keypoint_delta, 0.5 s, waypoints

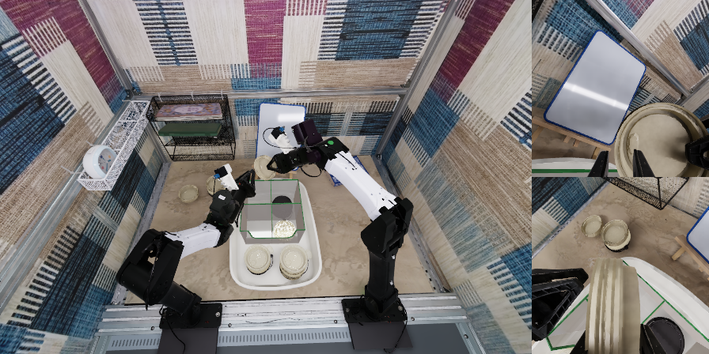R 13 594 554, -69 65 32, 63 32 71, 29. L -71 625 542, 37 -9 92, 70 -63 -34, 21. Camera 891, -2 77 64, 100 2 0

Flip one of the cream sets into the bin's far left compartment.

R527515502491484501460462494 L456486486580503443517516504
